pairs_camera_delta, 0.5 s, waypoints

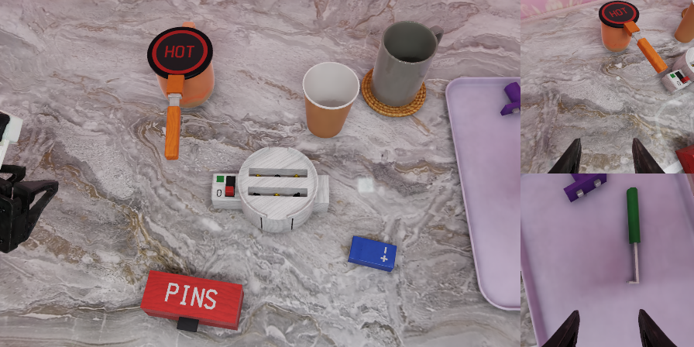R 400 18 701, 17 -2 98, 96 21 -16, 55. L -274 11 625, 34 -32 88, 90 37 -21, 46. Camera 723, -2 -45 -89

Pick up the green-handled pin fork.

R: position x=+27 y=-4 z=-1 rotation rx=+0.9 ry=-2.1 rz=-1.3 grip=+1 | L: position x=+0 y=+0 z=+0 grip=-1
